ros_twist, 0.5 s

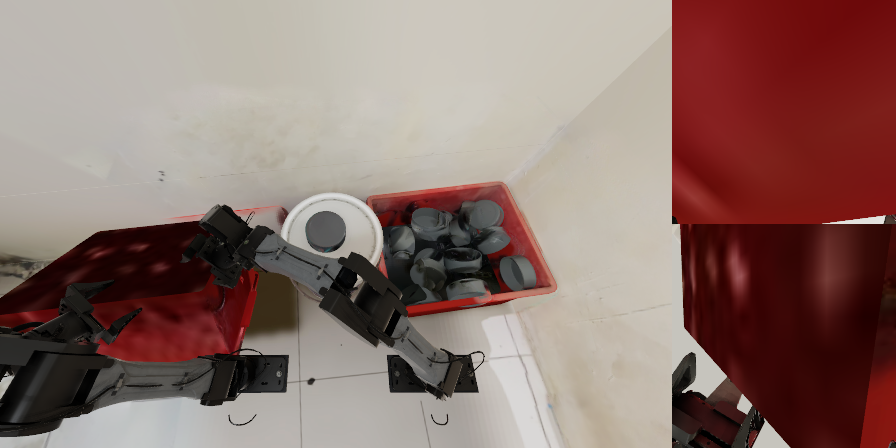R 230 341 110, -20 80 -56, -37 -59 -72, 92. L 163 513 108, 69 -33 -64, 63 71 31, 92. Camera 52 5 728, 44 0 -90, 0 -100 0

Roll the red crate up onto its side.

right_twist: {linear: {x: 0.008, y: 0.002, z: 0.003}, angular: {x: 0.00, y: 0.03, z: 0.00}}
right_gripper: {position: 0.092}
left_twist: {linear: {x: 0.010, y: 0.001, z: 0.005}, angular: {x: -0.01, y: 0.05, z: -0.01}}
left_gripper: {position: 0.092}
